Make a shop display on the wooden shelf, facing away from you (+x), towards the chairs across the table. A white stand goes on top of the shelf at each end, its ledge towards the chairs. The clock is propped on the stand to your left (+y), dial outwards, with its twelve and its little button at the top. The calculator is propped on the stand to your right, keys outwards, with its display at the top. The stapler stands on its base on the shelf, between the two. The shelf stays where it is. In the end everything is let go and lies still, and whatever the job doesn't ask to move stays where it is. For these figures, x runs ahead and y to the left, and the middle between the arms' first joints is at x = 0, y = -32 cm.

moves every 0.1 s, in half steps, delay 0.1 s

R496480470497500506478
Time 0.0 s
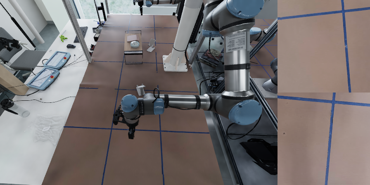C555 R508704730510599507495493600088 L495697315504600493513507599089

R491460441493502511478
R487440411489502517460
R485428391486504519460
R489442411487502515471
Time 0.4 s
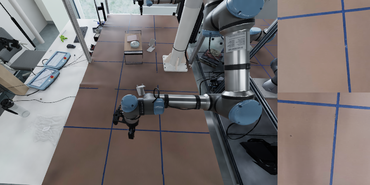C555 R507699723505600504496496600066 L495697315504600493513507599089

R493460436491502511478
R495476462495500506492
R498488480
R499494490
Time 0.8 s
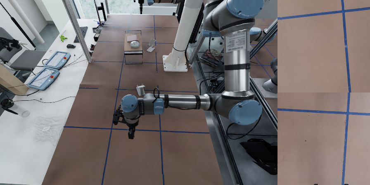C555 R506694715501600500497500600045 L495697315504600493513507599089

R500498494
hold
hold
hold
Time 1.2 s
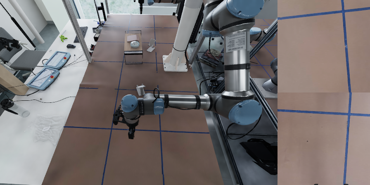C555 R506694715500600500497500600045 L495697315504600493513507599089

hold
R491502493
R465502467502500498500
R429504424506500498500
R389506369508500497500
R357510303510500497500
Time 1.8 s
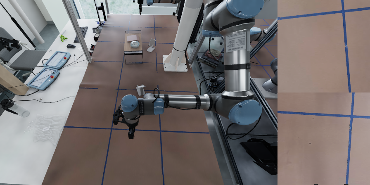C555 R502694710501600501497499600045 L495697315504600493513507599089

R381508329508500497500
R371510272508498499500
R374510213506498500500
R402508257
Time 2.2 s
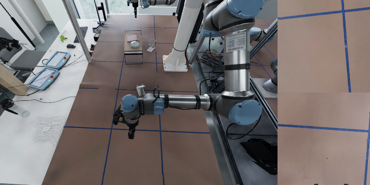C555 R485695684502600505496495600045 L495697315504600493513507599089

R408506195
R439504268
R451498203
R469498272
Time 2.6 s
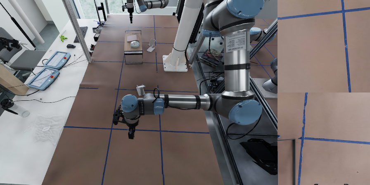C555 R475696655501600506496495600045 L495697315504600493513507599089

R483490202
R495490272
R514482210498500502500
R516484278
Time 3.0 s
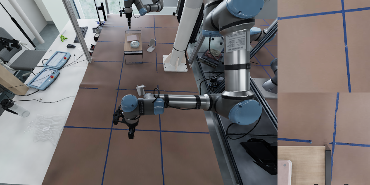C555 R472695620501600506495495600045 L495697315504600493513507599089

R538472230496502502500
R533476297
R552466263494502500500
R566458256492502501500
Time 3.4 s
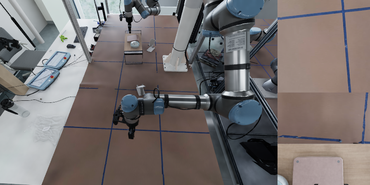C555 R476692591501600504496496600045 L495697315504600493513507599089

R556466307494502500500
R559464320494502500500
R549470363
R534478407
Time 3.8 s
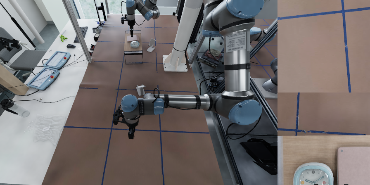C555 R483688566500600501497499600045 L495697315504600493513507599089

R521486442
R511492469
R505496486
R501498494
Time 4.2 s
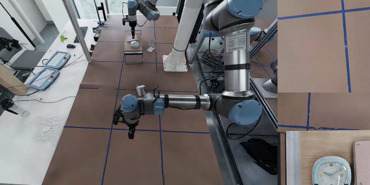C555 R486686559500600500497500600045 L495697315504600493513507599089

hold
R496502504
R497502506
R497502506
R497502506
R499500506
R498500504
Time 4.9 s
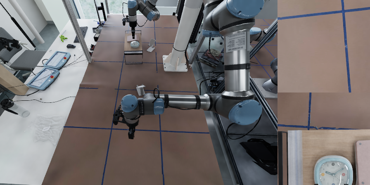C555 R486686559500600501497499600045 L495697315504600493513507599089

hold
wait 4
R494508499
R486518499
R478528502
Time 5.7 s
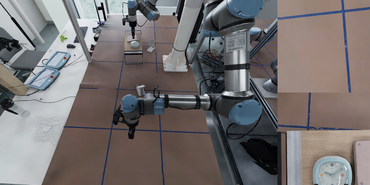C555 R485686559500600500497500600045 L495697315504600493513507599089

R474536502
R470540504
R470542504
R470542504
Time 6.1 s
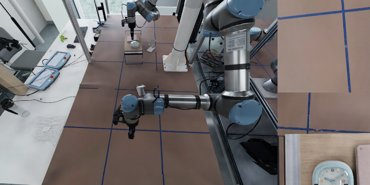C555 R482690559500600500497500600045 L495697315504600493513507599089

R470542504
R470542504
R470542504
R468542505
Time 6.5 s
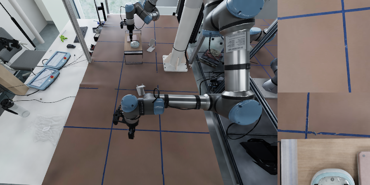C555 R479694559500600500497500600045 L495697315504600493513507599089

R470542504
R470542504
R470542504500498500500
R470542504
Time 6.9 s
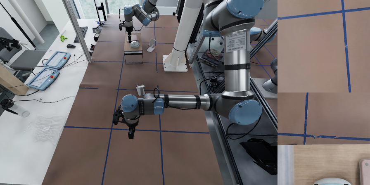C555 R476699559500600500497500600045 L495697315504600493513507599089

R468542505
R468542505
R468542505
R482542503
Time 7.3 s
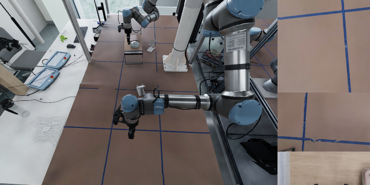C555 R472705560500600500496500600045 L495697315504600493513507599089

R498542502
R506536501
R522528500
R534520499
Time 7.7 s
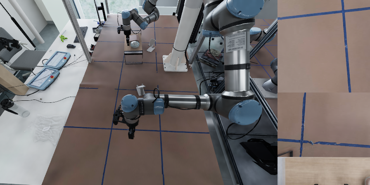C555 R471708560500600500496500600045 L495697315504600493513507599089

R542512499
R548506498
R550506500
R552504500
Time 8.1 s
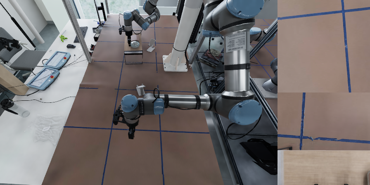C555 R476710560500600500496500600045 L495697315504600493513507599089

R540504499
R540504499
R542504499
R546504498
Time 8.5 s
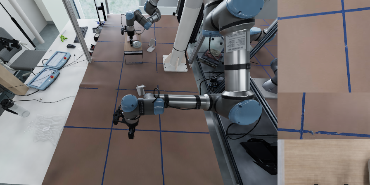C555 R480710560500600500496500600045 L495697315504600493513507599089

R548504500
R550504500
R552504500
R540504499
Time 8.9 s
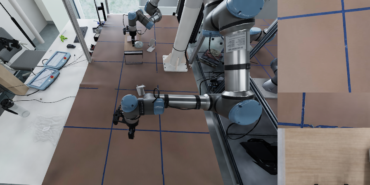C555 R486710560500600500496500600045 L495697315504600493513507599089

R534504499
R528502500
R520502500
R514502501
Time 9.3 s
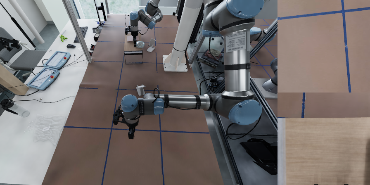C555 R489710560500600500496500600045 L495697315504600493513507599089

R502478500
R490454499
R468430529
R447408557
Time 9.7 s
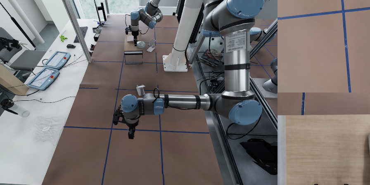C555 R490707560500600500496500600045 L495697315504600493513507599089

R433400584
R424394603
R421392613
R420394619
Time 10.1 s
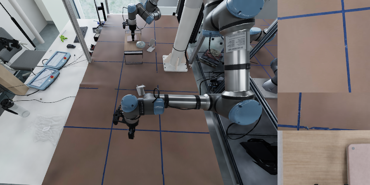C555 R482695570500600500496500600045 L495697315504600493513507599089

R439420591
R457446564
R475468536
R488484519
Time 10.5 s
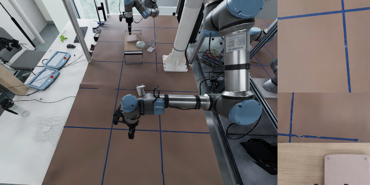C555 R475686580500600500496500600045 L495697315504600493513507599089

R493492509
R496496504
R498498502
hold
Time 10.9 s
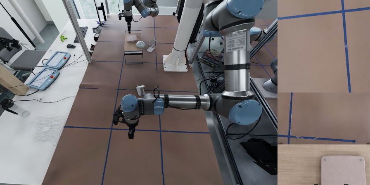C555 R474685582500600500496500600045 L495697315504600493513507599089

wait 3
R494510502
R486520505
R481530508
R477536512
R475540514
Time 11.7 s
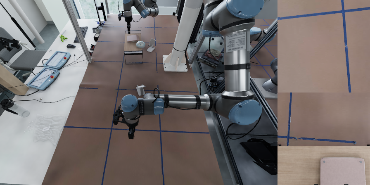C555 R473686582500600500496500600045 L495697315504600493513507599089

R473540514
R477536514
R475536514
R475538514
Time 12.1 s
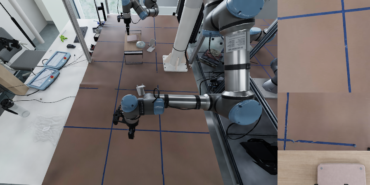C555 R470691583500600500496500600045 L495697315504600493513507599089

R475538514
R473540516
R473540516
R473542516
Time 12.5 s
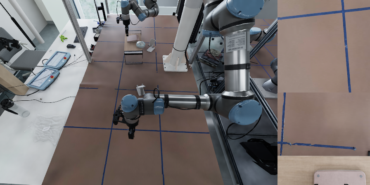C555 R467695585500600500496500600045 L495697315504600493513507599089

R477538514
R477538514
R477538514
R475538514
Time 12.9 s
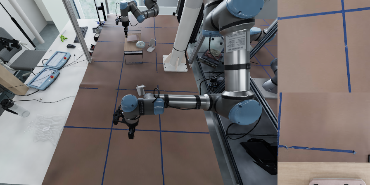C555 R464700587500600500496500600045 L495697315504600493513507599089

R473540516
R473540516
R473540516
R475536514
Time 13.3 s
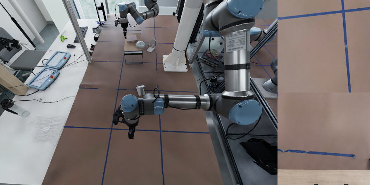C555 R461705588500600500496500600045 L495697315504600493513507599089

R489538511
R503538508
R508534505
R524528504
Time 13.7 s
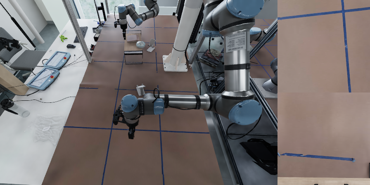C555 R459709590500600500496500600045 L495697315504600493513507599089

R534520503
R542512502
R548506500
R550504500
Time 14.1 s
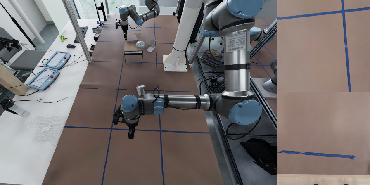C555 R463711590500600500496500600045 L495697315504600493513507599089

R552504502
R540504501
R540502503
R542502502
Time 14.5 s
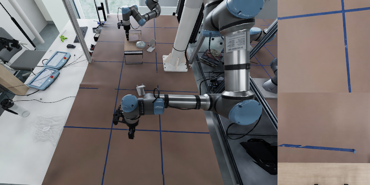C555 R468711590500600500496500600045 L495697315504600493513507599089

R546502502
R550502502
R552502502
R552502502
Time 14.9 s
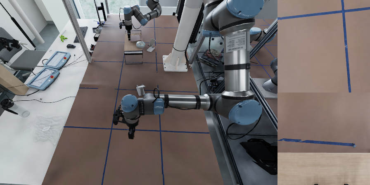C555 R473711590500600500496500600045 L495697315504600493513507599089

R540502501
R534502501
R528502500
R520502500
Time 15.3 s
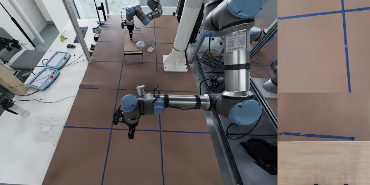C555 R478711591500600500496500600045 L495697315504600493513507599089

R514504501
R502478500
R490454499
R490428499
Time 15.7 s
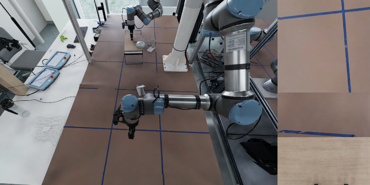C555 R479710591500600500496500600045 L495697315504600493513507599089

R488410499
R533400505500482500514
R575394512500466500514
R614392519500450500529
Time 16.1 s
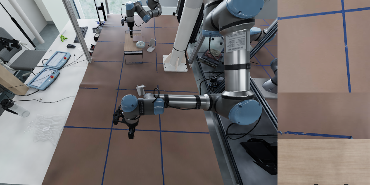C555 R480699591500600500493500600045 L495697315504600493513507599089

R641390524500442500529
R616418520500452500531
R622418522500450500530
R626416522500448500516
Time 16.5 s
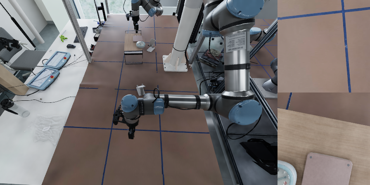C555 R495687593500600500471500596074 L495697315504600493513507599089

R602436518500458500515
R573454512500470500500
R543474508500482500500
R522488504500492500500
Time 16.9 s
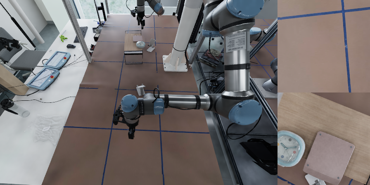C555 R506679595500600500456500590088 L495697315504600493513507599089

R512496503
R506500501
R504500500
hold
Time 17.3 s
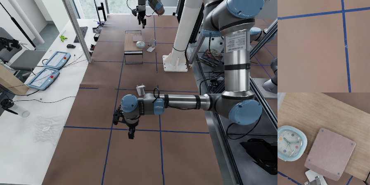C555 R507679596500600500455500589088 L495697315504600493513507599089

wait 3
R506514500500496500500
R528550502502486500500
R561596507502470500500
R599642512504454500500
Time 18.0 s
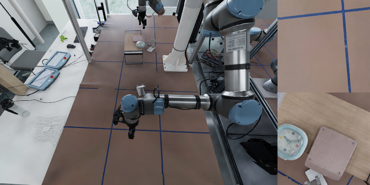C555 R509682596500600501452499588088 L495697315504600493513507599089

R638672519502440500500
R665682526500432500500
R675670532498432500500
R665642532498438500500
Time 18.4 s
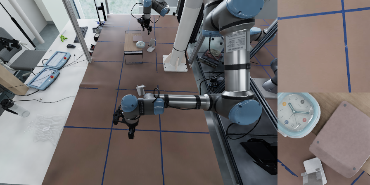C555 R525703598500600502432499573088 L495697315504600493513507599089

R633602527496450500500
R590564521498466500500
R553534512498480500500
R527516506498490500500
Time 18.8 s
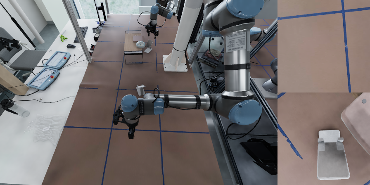C555 R539715601500600501420499559088 L495697315504600493513507599089

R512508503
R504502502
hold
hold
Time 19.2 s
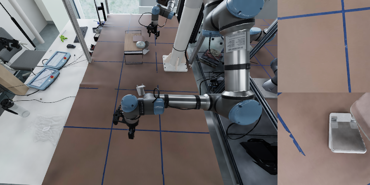C555 R542716601500600500418500557088 L495697315504600493513507599089

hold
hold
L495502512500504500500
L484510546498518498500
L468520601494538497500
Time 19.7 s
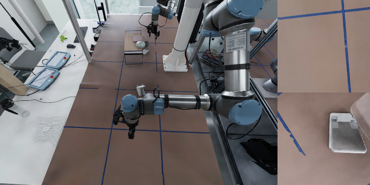C555 R542716601500600500418500557088 L495697316504600493514507599089

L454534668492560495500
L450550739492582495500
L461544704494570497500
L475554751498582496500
